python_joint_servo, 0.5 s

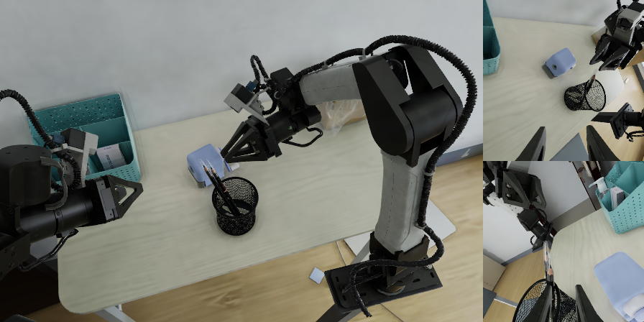R joints 14 112 64 -44 -80 -57, 273 -68 131, -25 95 -17, 82 11 -56, 24. L joints -32 47 36 -28 19 -31, 205 120 189, 45 -66 -60, -33 -75 58, 40. Camera -122 2 740, 52 -13 -84, -23 -97 0
right.servo_j([0.252, 1.954, 1.123, -0.763, -1.395, -0.989])
right.gripper.move(0.024)
left.servo_j([-0.551, 0.826, 0.637, -0.492, 0.332, -0.540])
left.gripper.move(0.040)

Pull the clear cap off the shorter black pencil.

right.servo_j([0.252, 1.955, 1.146, -0.913, -1.426, -1.093])
